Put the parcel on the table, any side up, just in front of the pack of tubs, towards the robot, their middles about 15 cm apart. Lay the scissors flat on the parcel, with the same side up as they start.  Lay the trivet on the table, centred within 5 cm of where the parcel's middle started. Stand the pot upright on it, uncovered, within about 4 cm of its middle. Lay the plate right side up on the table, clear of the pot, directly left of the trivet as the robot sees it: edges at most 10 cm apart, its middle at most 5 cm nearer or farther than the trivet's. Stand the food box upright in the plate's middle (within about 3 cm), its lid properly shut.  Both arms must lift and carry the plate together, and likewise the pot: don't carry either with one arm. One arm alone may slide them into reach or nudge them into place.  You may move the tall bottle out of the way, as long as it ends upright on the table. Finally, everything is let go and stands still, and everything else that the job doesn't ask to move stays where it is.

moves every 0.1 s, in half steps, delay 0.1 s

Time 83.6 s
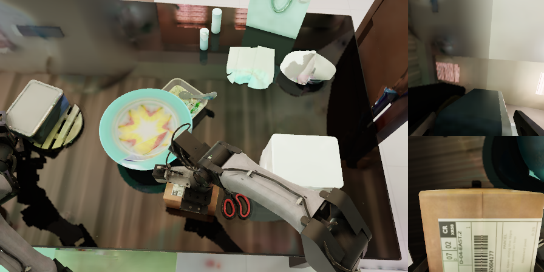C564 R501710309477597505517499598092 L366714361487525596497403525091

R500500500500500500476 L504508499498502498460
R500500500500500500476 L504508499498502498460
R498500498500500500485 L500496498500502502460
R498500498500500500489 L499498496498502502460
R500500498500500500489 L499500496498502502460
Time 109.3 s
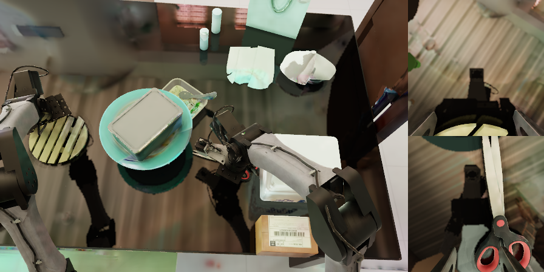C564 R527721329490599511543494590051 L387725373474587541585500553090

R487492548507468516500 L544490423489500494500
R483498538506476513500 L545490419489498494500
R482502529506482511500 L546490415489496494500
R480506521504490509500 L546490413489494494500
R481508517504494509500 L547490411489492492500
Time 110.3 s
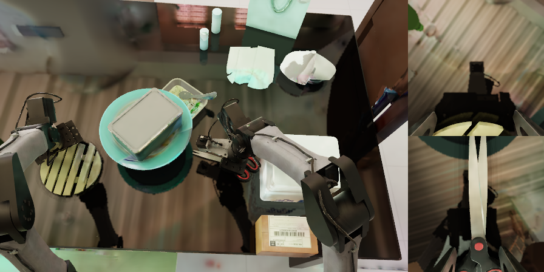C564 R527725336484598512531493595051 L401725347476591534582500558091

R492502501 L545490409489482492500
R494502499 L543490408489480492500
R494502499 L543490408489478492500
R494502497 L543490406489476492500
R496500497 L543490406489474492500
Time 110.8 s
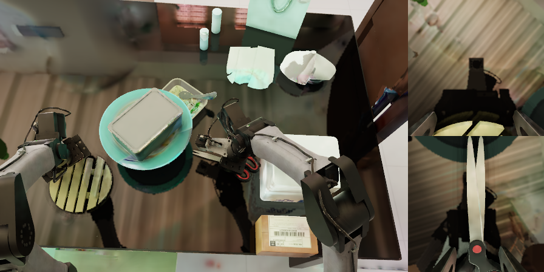C564 R526725336482598512530494595051 L408725334476592529576499564091

L543490406487472492500
L543490408487470492500
L543490408489468492500
L543490406489466492500
L545490407489464492500
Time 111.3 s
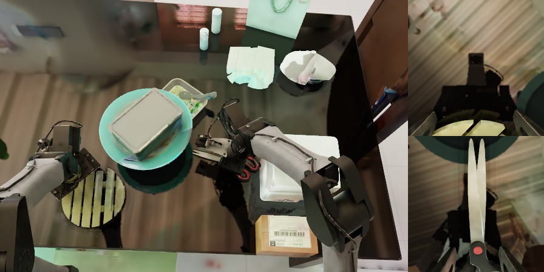C564 R526725336482598512530494595051 L417725322476595523567499574091

L545488409489462492500
L545488409489460492500
L543488408490458490500
L543488410489454492500
L543488410489452492500
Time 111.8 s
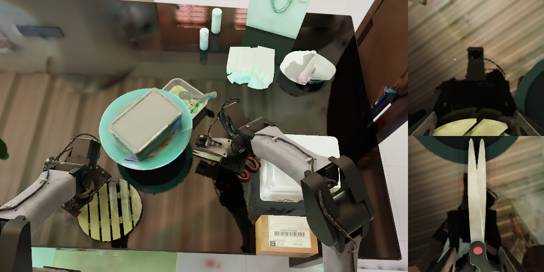C564 R526725336482598512530494595051 L429725309478596514551499586091

L547488411491450492500
L545490411493446495500
L548488413492448497500
L549488419492448499500
L553488432492460499500
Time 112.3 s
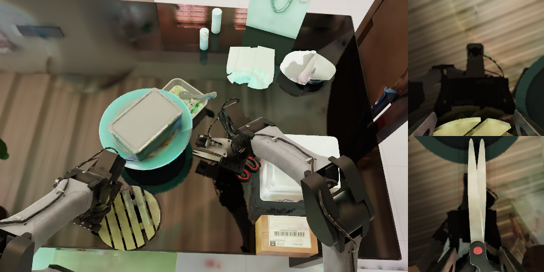C564 R526725336482598512530494595051 L439725301477597510533498594091

L555488445492472499500
L559488464492488499500
L563488477492498501500
L566488485490508500500
L565486489490512500500
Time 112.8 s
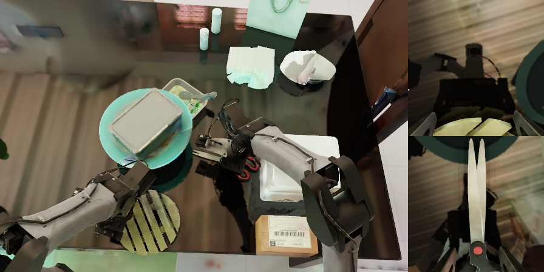C564 R526725336482598512530494595051 L454725298477597511533497594091

L559486488490512500500
L551486487490510500500
L539486485489508502500
L522488482489504502500
L516488479489502502500
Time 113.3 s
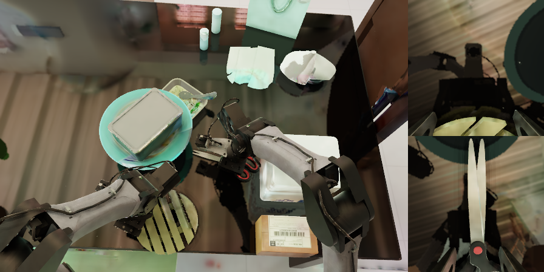C564 R526725336482598512531494595051 L464725301479597514542496591091

L512488478489502502500
L514488480489502502500
L514488480489502502500
L512488480489502504500
L514488480489502504500
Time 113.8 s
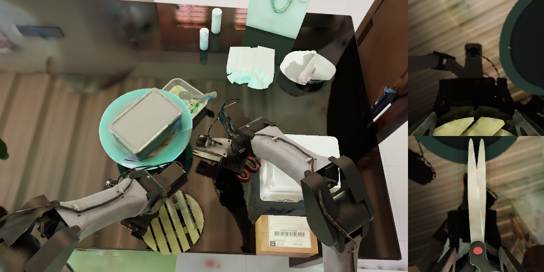C564 R526725336482598512531494595051 L469725301480597514545496589091

L512488480489502504500
L504488478489500504500
L498488477489498504500
L494488477489498504500
L494488477489498502500
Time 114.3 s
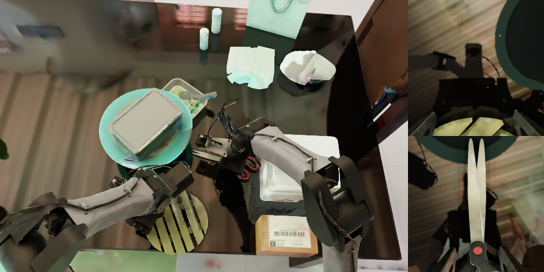C564 R526725336482598512531494595051 L470725302480597515547497588091

L492488476489498502500
L492488476489498502500
L492488476489498504500
L491488480491498503500
L493490484493498503500
L492494490
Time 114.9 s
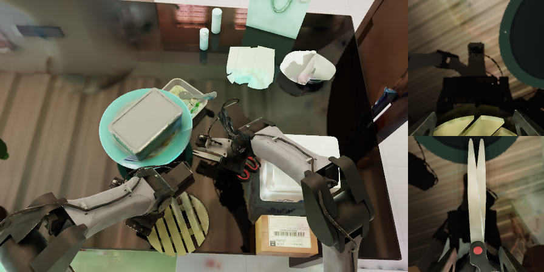C564 R526725336482598512531494595051 L470724299478597510546501589091

L495494495
L500494500
L502494502
L503496505
L503496505
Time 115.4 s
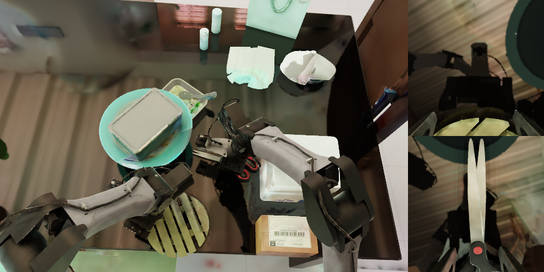C564 R526725336482598512531494595051 L469724298477597508546503589091

L503496505
L501498504
L501500504
hold
hold
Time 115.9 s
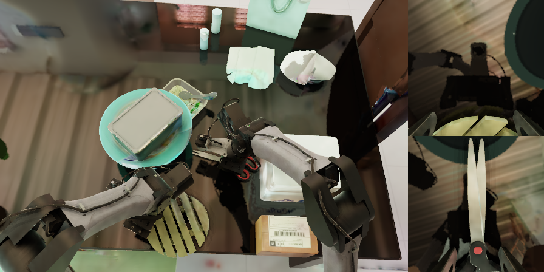C564 R526725336482598512531494595051 L469724298478597509546502589091

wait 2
R500500500500498500495
R500500500500498500495
R500500502500500500490
R501500504500500498490
R501500506502500498490
R503498509505500497490
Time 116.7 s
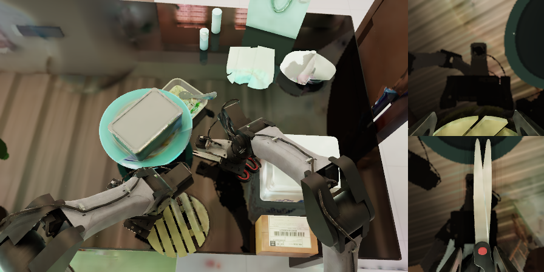C564 R526726334480598510530496595033 L470724298478597509546502589091

R503500509505500497490
R502498511505500497490
R502498511505500497490
R501498508502500498490
R501498508502500498495
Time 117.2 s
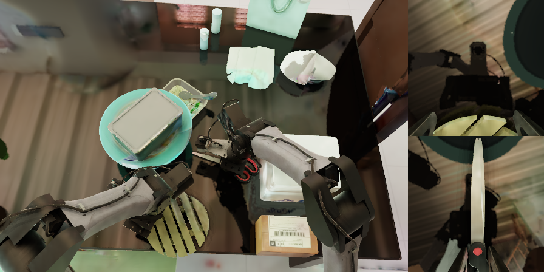C564 R526726334481598510530496595025 L470724299478597510546501589091

R501498508502500498495
R498490500502504498495 L496482499
R497484491502508498505 L492462499
R493480481502514498500 L493450493
R489474470502518500500 L491442482500504502500
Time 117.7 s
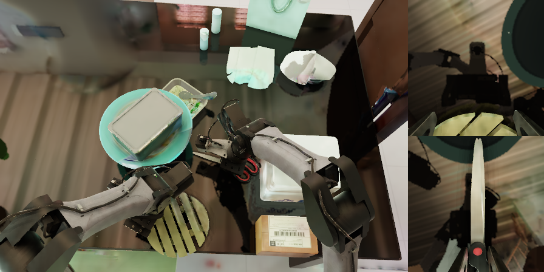C564 R526726335482598511532495594025 L471721300480597511546499589091

R484470454502520500500 L487454471497518506500
R480464443501522504500 L486468463497530508500
R476454441501522504500 L492476456497544508500
R475444445503524507500 L491484450498550510500
R477434447503522507500 L486490445498554512500
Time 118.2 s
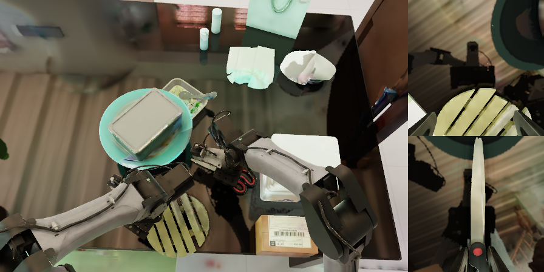C564 R522724325486598513541494591025 L473713295486598517560495580091

R480428443503520507500 L485492447500554512500
R485426438501520506500 L487494451500554512500
R492428431499518504500 L488494453502554513500
R501428429497518504500 L490498453502554513500
R507430428498518502500 L490502455502554513500
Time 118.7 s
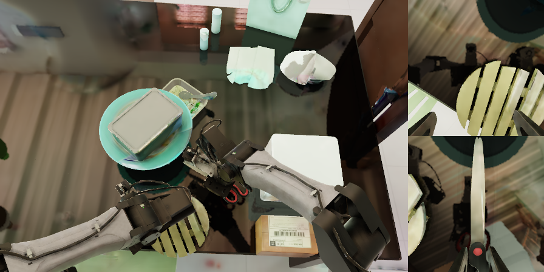C564 R517714316485597517549492587025 L475710286493597522583493556091

R513430429498510502500 L489506459502554513500
R517430428498500502500 L493510462504554511500
R523432429496494501500 L496514465504556511500
R525432429496492501500 L502516468506556509500
R531434428496490499500 L507518473507554507500
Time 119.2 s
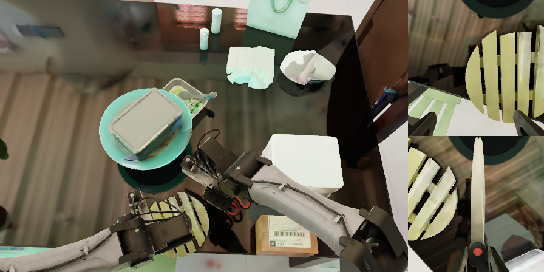C564 R517704306484597518549492587025 L475711278497597524597497525091

R537438428496488499500 L511520474507554505500
R548446427496486499500 L514524476508554503500
R558452429496484499500 L516526477508556503500
R565460433496478499500 L516526479508556503500
R568466437496472499500 L518526479508556501500
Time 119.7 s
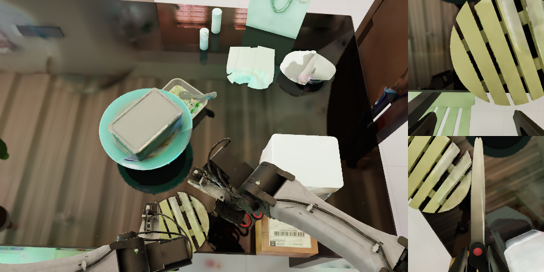C564 R525695296484597517541491591025 L478716271503597526599500488091

R571474444494468501500 L517524485508550501500
R574482448494468501500 L514522490508546499500
R576488451493468503500 L515526495506532499500
R574492448493468505500 L513534496506520499500
R570494448491466504500 L512540500504512499500
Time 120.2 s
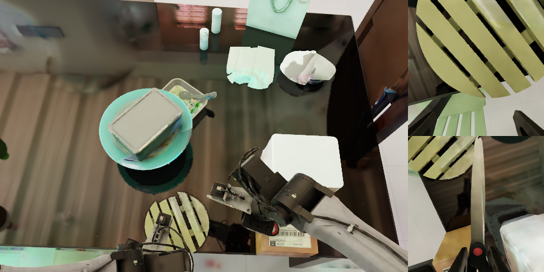C564 R538693291484597516529489595025 L479719269508596526595501468091

R568494449491466504500 L508548503504508501500
R566496449491464506500 L503538505504504501500
R566498447491464506500 L503526505
R561502446493466507500 L503514505
R554508447493466507500 L501514504
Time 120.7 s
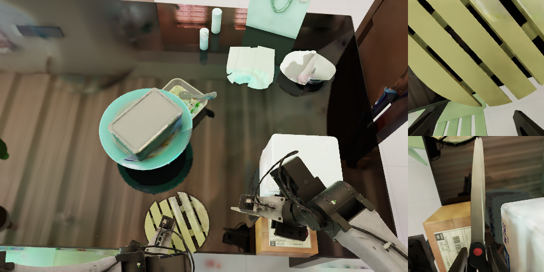C564 R553693287483598513516490598025 L480723269510596526594499466091

R543520453492472509500 L495514503
R532524459490478508500 L493514503
R515518464492484511500 L493512503
R505514470494486511500 L498508502
R501512474496490513500
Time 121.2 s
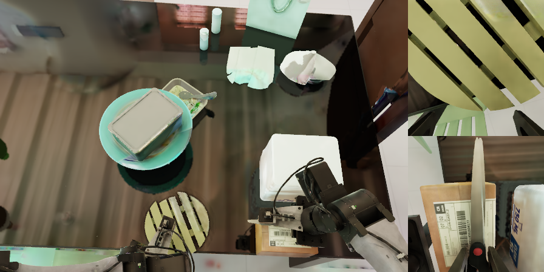C564 R562698284484598508507493599025 L480725269509596527594501466091

R498512479498492512500
R495510483499494514500
R492504486501494514500
R490504490501496514500
R486506489501494514500
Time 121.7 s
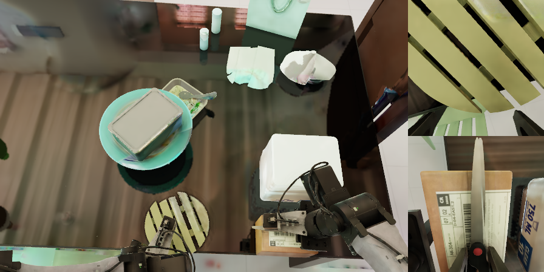C564 R565702282485599506506495600025 L480725269509596528594501466091

R484508489501496514500
R484502489501496514500
R483498491501496514500
R484498489499496514500
R484498489499496514500
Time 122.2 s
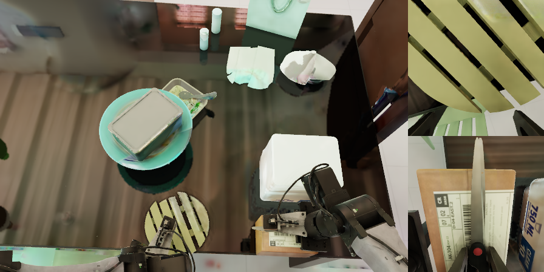C564 R565703282484599506505494600025 L480725269509596528594501466091

R484498489500496512500
R484498489500496512500
R484498489500498512500
R485498491498498512500
R487498492496498509500
R491500492495500505500
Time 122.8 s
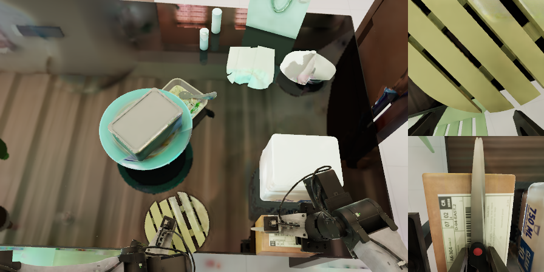C564 R563702281480598507504493600025 L480725269509596528594501466091

R495500495
hold
hold
R504502501
R506502503
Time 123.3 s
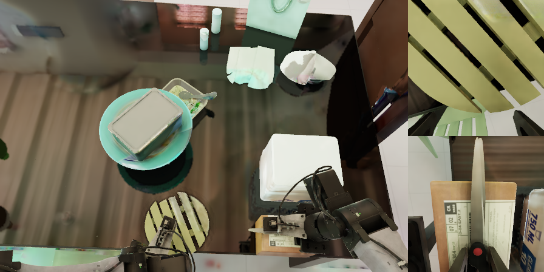C564 R562702281477597506504494600025 L480725269509596528594501466091

R506502503
R506502503
R504500503
R506500503
R506500503
R506500503502500498536
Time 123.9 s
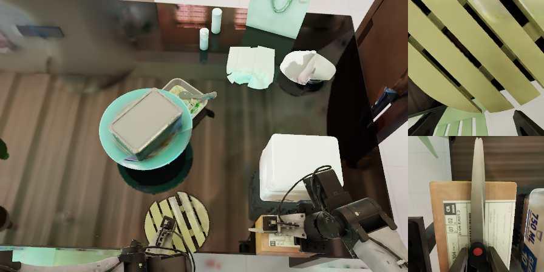C564 R562702281477597506504494600032 L480725269509596528594501466091

R504500501502500498536
R505500497500500498521
R504502487
R506502489
R504502489
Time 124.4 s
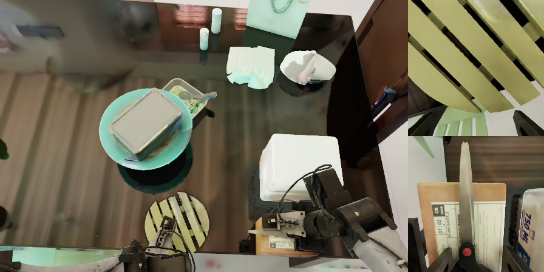C564 R562702283477597509505492600060 L480725269509596528594501466091

R504498487 L509498504500496500500
R506494487 L521498506500492500500
R506492489 L532496514500490500500
R506488491 L547486523501488494500
R505484495 L545484541501490492500
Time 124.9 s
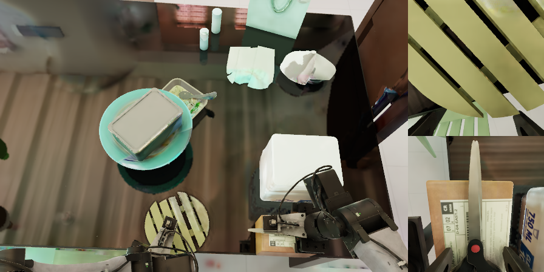C564 R563702281478597506505494600060 L482727270504596527594505467091

R504480499 L541484556502490490500
R504476503 L539486568502494490500
R500472512506498501500 L539488568501498492500
R499470518510498502500 L540488572503500492500
R498470520510498502500 L543488589510496492500
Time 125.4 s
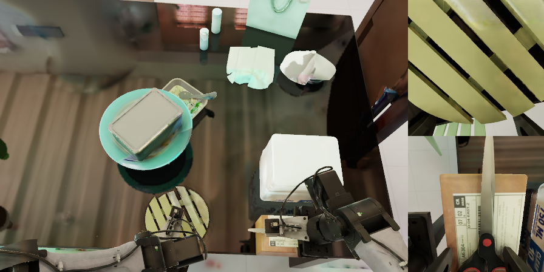C564 R564701278480598503505498600060 L484726274503598518594503465091

R499470518510498502500 L543486599516492489500
R499470518510498502500 L545486610525488486500
R499470518509498504500 L546486614531484485500
R501472518509498504500 L547486620538480482500
R498470520511498504500 L550486627540478481500
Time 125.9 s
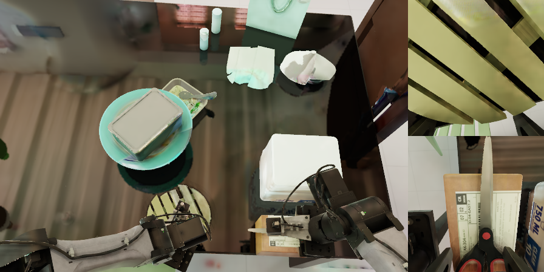C564 R564699278480598502506499600060 L485726275501600507592502460091

R496470520511496504500 L551486635544476482500
R493470519511496504500 L550468629546476480500
R493470519511496504500 L549450623551474479500
R491470519509496504500 L546432616553474479500
R491470519509496504500 L543416611553474479500
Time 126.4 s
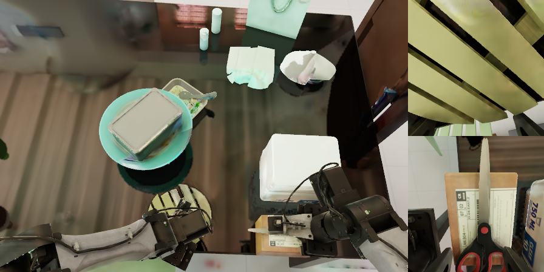C564 R564697279480598503506498600060 L485726275500600504591501459091

R484468520514496502500 L531404609553470475500
R482470521518496503500 L508406567535476474500
R462468528528494505500 L476422542522478469500
R449464537537494507500 L453438534516476468500
R432462549547496509500 L433456531512476468500
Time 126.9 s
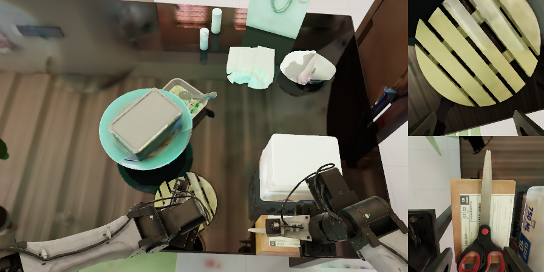C564 R561694277480598505500494600060 L485713289512595528596496472091

R424462561551498509500 L438460527510478465500
R418462569553502512500 L448458529509482461500
R416462572552504514500 L456458529509488459500
R415462574554506516500 L460460529509490459500
R413464574554506516500 L462462530509494459500
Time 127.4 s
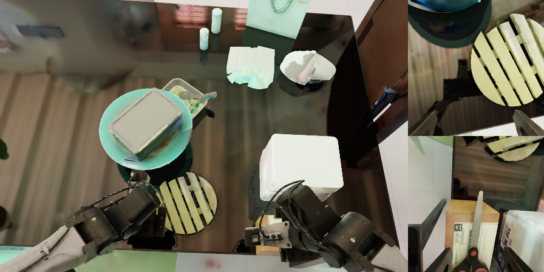C564 R548691281477594525491472596060 L469708295522590537598481489091

R412468573552504517500 L464462532507496459500
R410470573552504517500 L467462535506500458500
R407468575552504517500 L471462535502506458500
R405466574553502520500 L475462536500512455500
R405466576555502522500 L479462537500516455500
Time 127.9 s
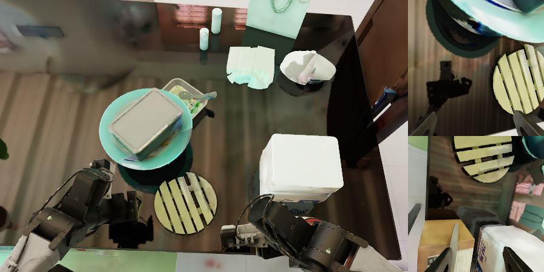C564 R535691288475585546486450586060 L454706302534585540592461505091

R405464576557500524500 L483458540500518455500
R403462576559500525500 L485450548502520456500
R401458576560498525500 L483444552506518456500
R401456576560496525500 L481444551506518454500
R401454576560494525500 L479446549506514454500
